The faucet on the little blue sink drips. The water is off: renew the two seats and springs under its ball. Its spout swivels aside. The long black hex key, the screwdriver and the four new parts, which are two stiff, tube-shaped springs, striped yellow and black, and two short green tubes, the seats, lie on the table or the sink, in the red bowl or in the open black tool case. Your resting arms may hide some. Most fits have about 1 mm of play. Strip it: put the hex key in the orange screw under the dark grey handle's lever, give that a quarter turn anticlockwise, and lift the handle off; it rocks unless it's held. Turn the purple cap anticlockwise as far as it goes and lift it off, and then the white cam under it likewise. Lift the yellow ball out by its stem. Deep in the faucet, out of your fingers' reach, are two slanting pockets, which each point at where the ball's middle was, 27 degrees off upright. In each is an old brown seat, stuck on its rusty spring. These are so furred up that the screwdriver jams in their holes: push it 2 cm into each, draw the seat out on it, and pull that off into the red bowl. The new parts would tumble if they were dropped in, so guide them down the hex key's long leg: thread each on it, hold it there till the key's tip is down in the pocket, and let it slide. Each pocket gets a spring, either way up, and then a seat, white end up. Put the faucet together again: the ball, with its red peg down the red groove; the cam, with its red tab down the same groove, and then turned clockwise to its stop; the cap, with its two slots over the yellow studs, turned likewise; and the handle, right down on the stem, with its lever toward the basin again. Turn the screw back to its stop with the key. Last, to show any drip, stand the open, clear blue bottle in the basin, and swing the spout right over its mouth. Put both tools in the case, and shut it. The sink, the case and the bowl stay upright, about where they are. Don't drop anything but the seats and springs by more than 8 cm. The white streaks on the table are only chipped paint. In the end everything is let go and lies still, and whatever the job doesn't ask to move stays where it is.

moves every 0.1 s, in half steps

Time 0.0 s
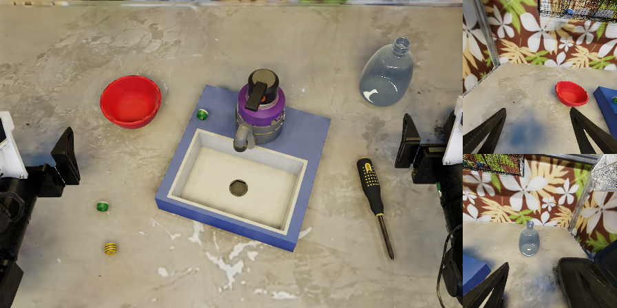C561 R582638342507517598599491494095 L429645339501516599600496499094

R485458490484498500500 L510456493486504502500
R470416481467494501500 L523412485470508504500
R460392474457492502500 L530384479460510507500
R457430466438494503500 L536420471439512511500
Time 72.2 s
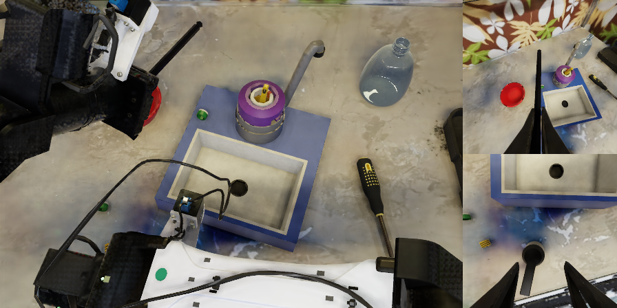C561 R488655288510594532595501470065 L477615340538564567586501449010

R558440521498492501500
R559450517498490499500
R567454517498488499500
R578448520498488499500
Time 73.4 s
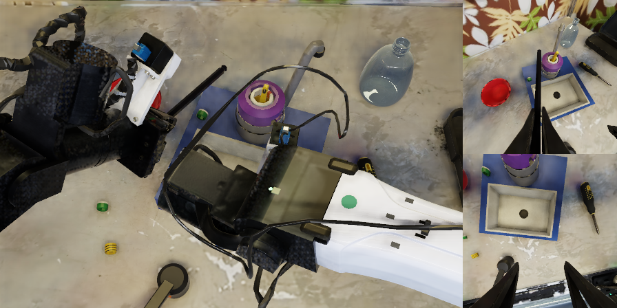C561 R518637300509594533597499477065 L483626330548565559578499437010

R562472514495488504500 L546514456507530496491
R560476513497484503500 L546512456507530496491
R564484513497482503500 L547510454509530493491
R575486517495482504500 L553520444509534493491
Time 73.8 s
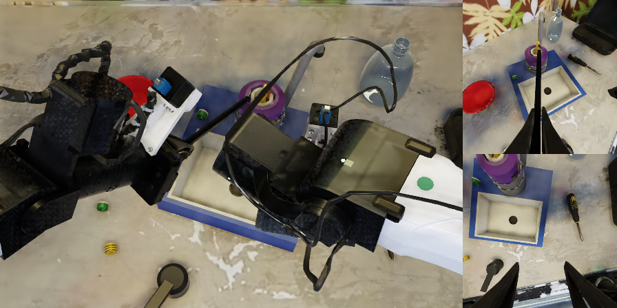C561 R530634304509594532598497480065 L489632323556565552568499427010

R556484516498486507500 L543512455507528494491
R550490517498482509500 L546510456509528493491
R552502517498480507500 L547510454510530493491
R569506523498480507500 L552520442509536493491
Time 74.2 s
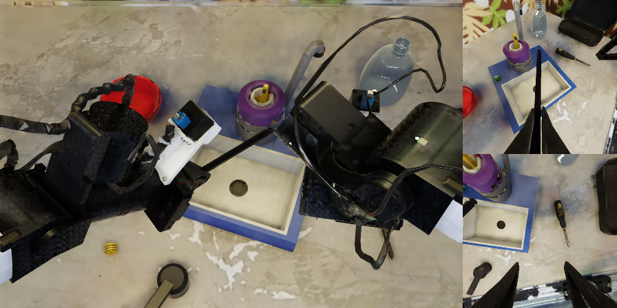C561 R542633307509595530598496482065 L495637316563564544558499419010

R547500520500482508500 L543512453507530494491
R513496511503482510500 L547512454508530492491
R489496505503484510500 L552518448508532492491
R484498502503488510500 L556530439507536494491
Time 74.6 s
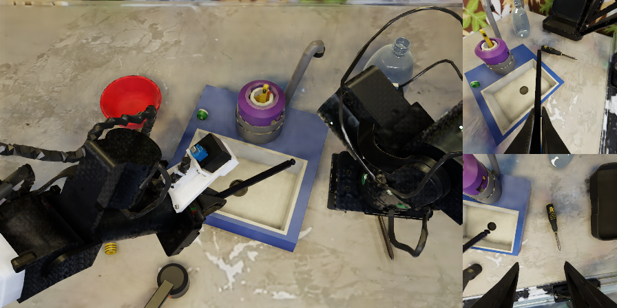C561 R548633309508595529599496486065 L501642309570562536547499412010

R486498502503492510500 L557538435505538495491
R488498501505494509500 L559538436505540495491
R488498501505494509500 L557536436506538492491
R490496501505496509500 L559534436506540492491
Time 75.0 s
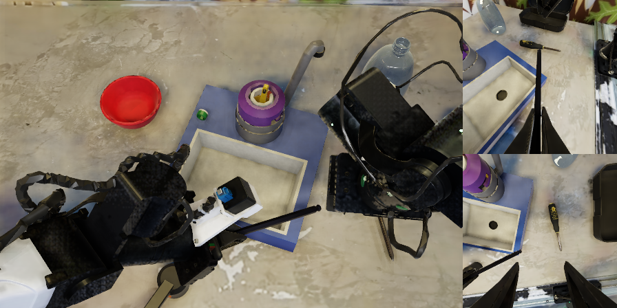C561 R547633309506595530599497488065 L508650299575561523531499405010

R492494502504496507500 L558534434506540492491
R494496502 L559530436506538492491
L557536435506538492491
L551536438506536490491
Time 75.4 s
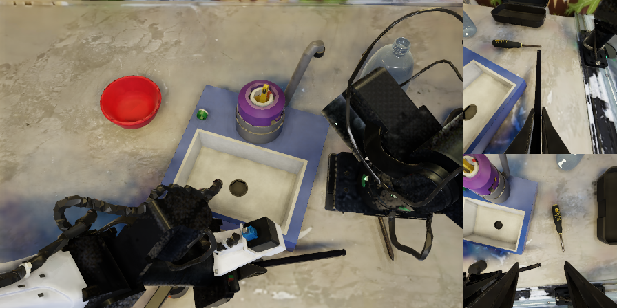C561 R546633309503595531599500490065 L516657290579560511514499401010

L545534446506532490491
L536520457504526493491
L527516472504518493491
L520516482504512493491
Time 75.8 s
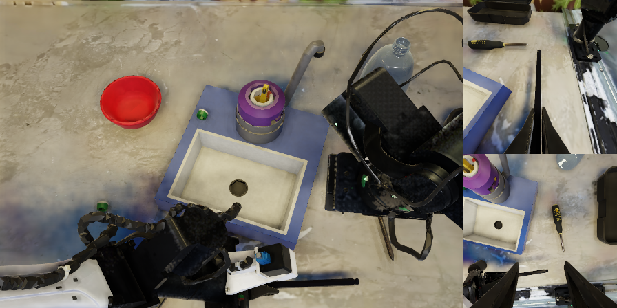C561 R546633309503595531599500490065 L520662286581559504505500400010

L513524486503510495491
L508526483501508498491
L510520485501508498491
L511516487503508495491
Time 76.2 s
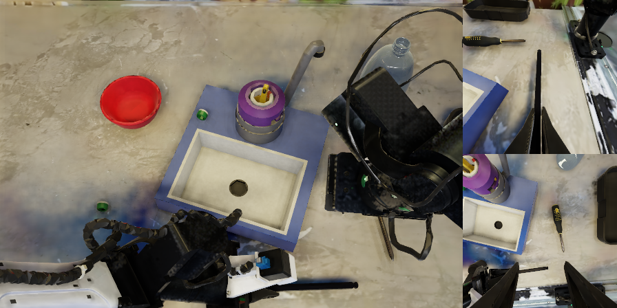C561 R546633309503595531599500490065 L520666286581558503504500400010

L511516487501508496491
L506520486501508498491
L506516486501508498491
L506510486501508498491
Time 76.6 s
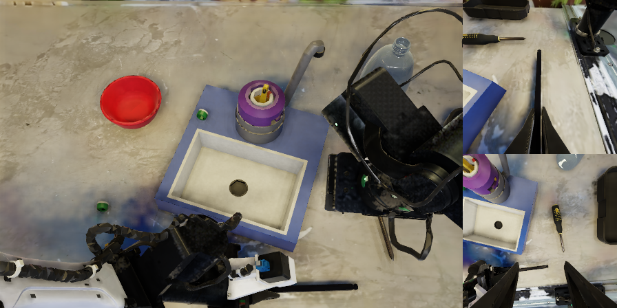C561 R546633309503595531599500490065 L521669286582558503503501400010

L506506486501508498491
L506504486500506500491
L504504484500506500491
L502506485498506501491
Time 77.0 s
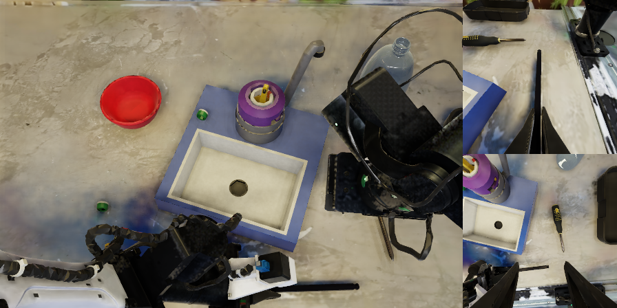C561 R546633309503595531599500490065 L521668286582557503503501400010

L502506485498506501491
L503506487498506501491
L501506489
L500502494
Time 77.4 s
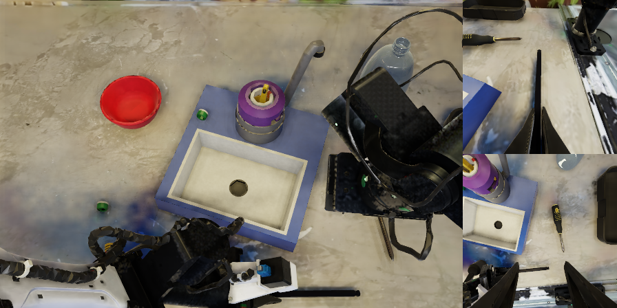C561 R546633309503595531599500490065 L521669284582557501501500400010

hold
hold
hold
hold
L501500502500500500523
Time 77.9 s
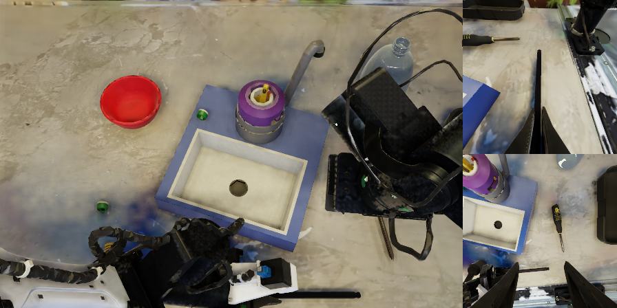C561 R546633309503595531599500490065 L522669284582557500500500400012

L501500502500500500523
L501500502501500502518
hold
hold
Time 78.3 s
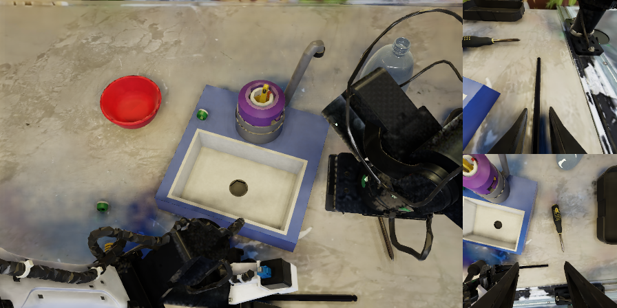C561 R546633309503595531599500490065 L522669284583556500500501400031

hold
hold
hold
L464474512501494502500
L430446524500490500500
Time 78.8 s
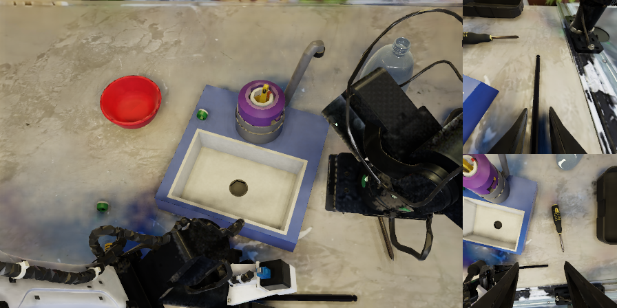C561 R546633309503595531599500490065 L520668284582558500500500400031

L432434548501482502500
L450446568499476504500
L472476570493474510500
L482498548491480513500
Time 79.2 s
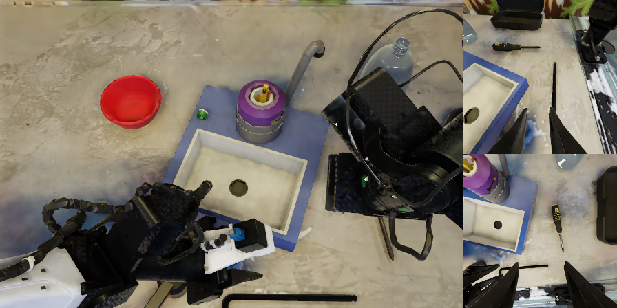C561 R546633309503595531599500490065 L513657294582556511511502401031

L484490556493476510500
L485484566493472510500
L487472587492464508500
L489478572493470506500
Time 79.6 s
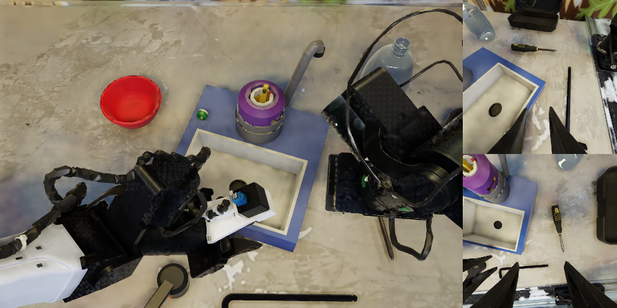C561 R546633309503595531599500490065 L513652304579559519522502403031

L486486568492470508500
L482490571490468509500
L485480587490462509500
L486482570491468507500
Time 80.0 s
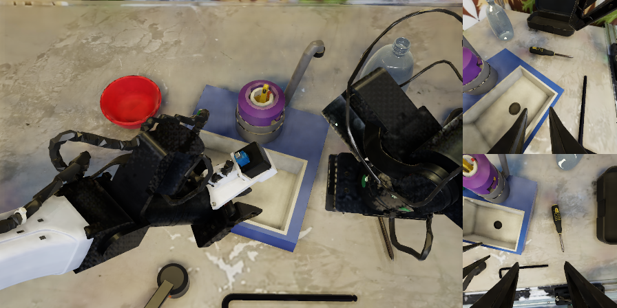C561 R546633309503595531599500490065 L512648315574561528535502406031

L486484568491468507500
L482486571490466509500
L483480588490462509500
L482484571493468506500
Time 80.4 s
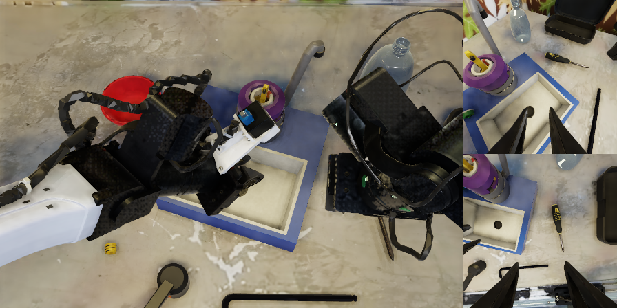C561 R546633309503595531599500490065 L512643325568563537547501412031

L480486570493468506500
L480488570492466508500
L483482580492464508500
L482482571493468506500
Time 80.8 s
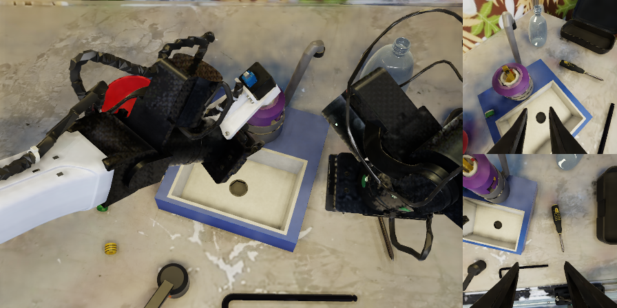C561 R546633309503595531599500490065 L512639335562565544557502418031

L481494559493470506500
L483506550491474507500
L488512547493478504500
L489510542495480504500
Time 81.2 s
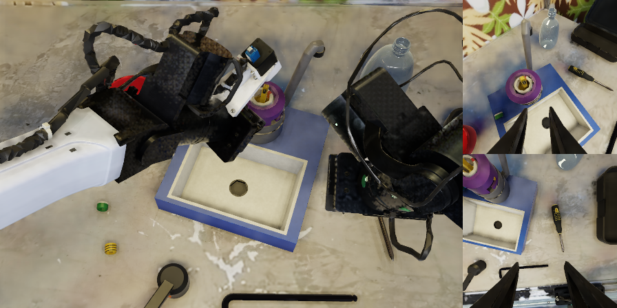C561 R546633309503595531599500490065 L511638342557567548564501423031

L488506539496482501500
L489502534496484501500
L489500534498484501500
L489502534498484501500
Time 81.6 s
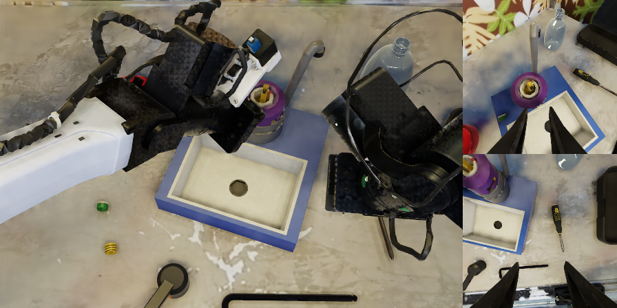C561 R546633309503595531599500490065 L512638345554568549567501425031

L491504534496484501500
L490504530496486501500
L490504524498488501500
L486504516498490501500
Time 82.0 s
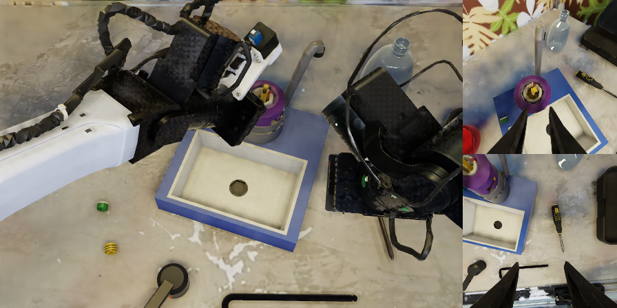C561 R546633309503595531599500490065 L512638347553569550568501427031

L487504514498490501500
L487504514498490501500
L490504515498490501500
L491502513500492500500
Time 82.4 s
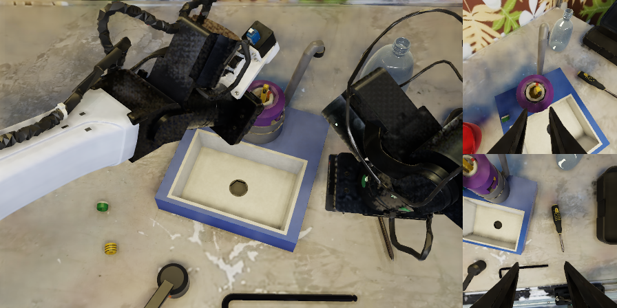C561 R546633309503595531599500490065 L511638348551569551570501429031

L494502510
L497502505
hold
hold
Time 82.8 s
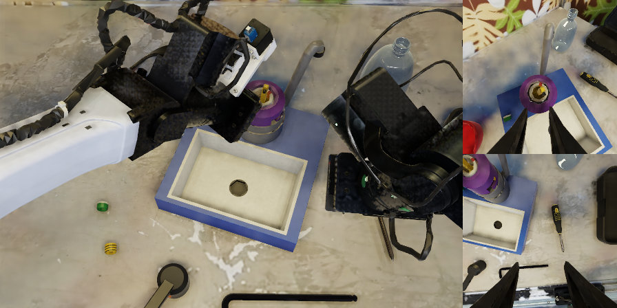C561 R546633309503595531599500490065 L510638349550569552572501430031

hold
hold
hold
L515512508500502500540
L523522514500502500540
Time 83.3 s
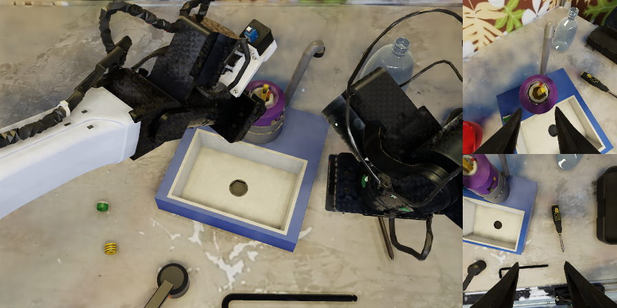C561 R546633309503595531599500490065 L511640350550570552572501430059

L525524516502504499540
L525520516501502498520
L525508514503502497511
L527502515505502496500
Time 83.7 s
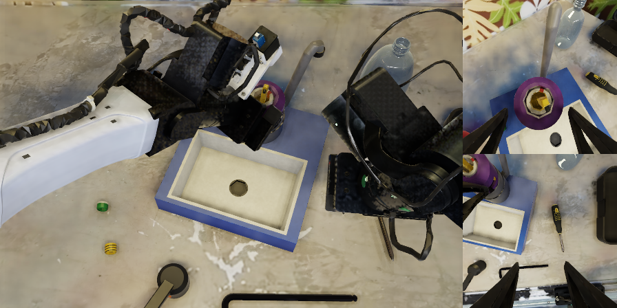C561 R546633309503595531599500490065 L513645352549571551572501430089

L524498510505504496500
L519500509505502496500
L519500509
L521502509
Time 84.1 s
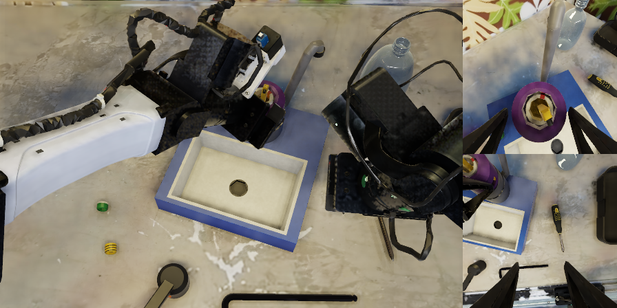C561 R546633309503595531599500490065 L514647354549570552572501430089

L521502509
L519500507
L516496504
L513492503
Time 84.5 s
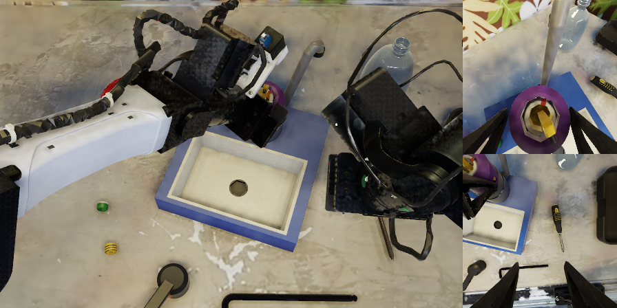C561 R546633309503595531599500490065 L515648355549570552572501430089

L511492501
L510492499
L512492499
L512492499
L508494500
L508496498
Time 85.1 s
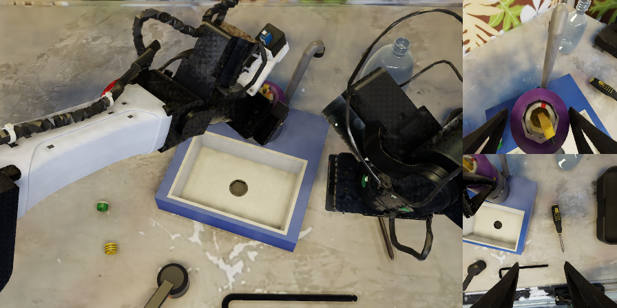C561 R546633309503595531599500490065 L516647356550569553572501430089

L505500496
L505500496
L503502497
hold
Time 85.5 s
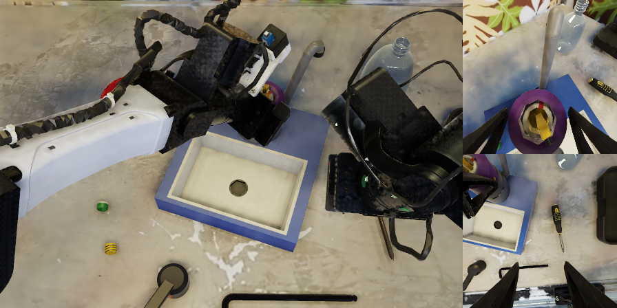C561 R546633309503595531599500490065 L516647355550569553571501430089

hold
hold
L500500500498500501460
L500500500498500501460
L500500500498500501460
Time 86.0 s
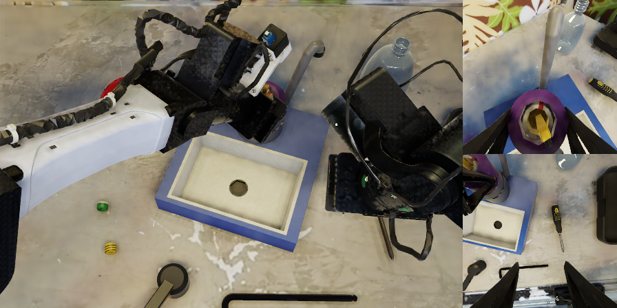C561 R546633309503595531599500490065 L517647356550569552571501430074

L499500498500500500460
L499500498500500500460
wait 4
L498500501500486500490
L499502502500472500490
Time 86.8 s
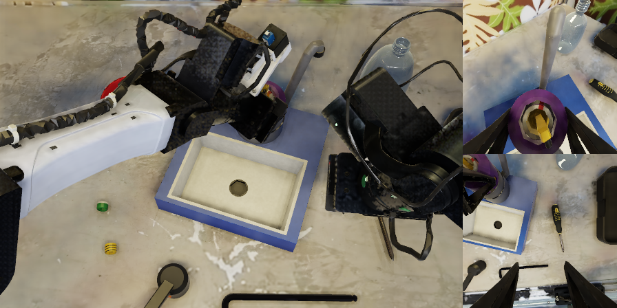C561 R546633309503595531599500490065 L516647356548569554573501432074

L497502503498460501490
L497502503498452501490
L495502504499448498490
L493502504499448498490
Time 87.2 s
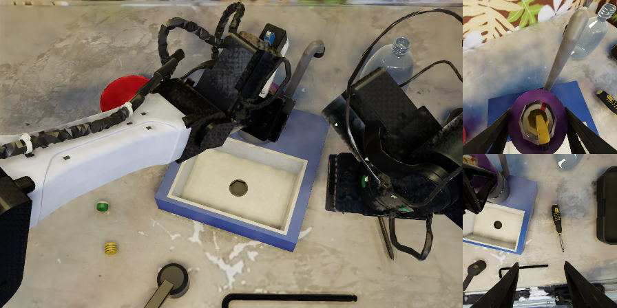C561 R546633309503595531599500490065 L516647356535569563587502450074

L493502504499448498490
L493502504498448499490
L495502504499446498490
L494502502499446498490
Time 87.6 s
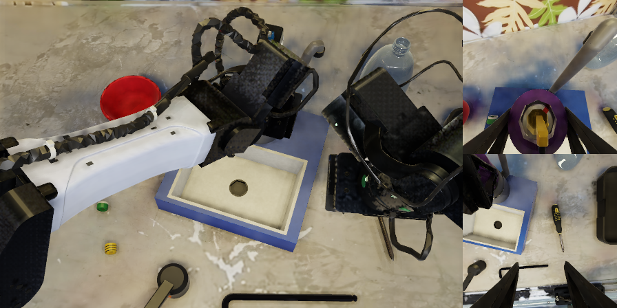C561 R546633309503595531599500490065 L515647355518570570596502473074

L494502502501446498490
L494502502501448498490
L496502501501462498490
L496502501501476498490
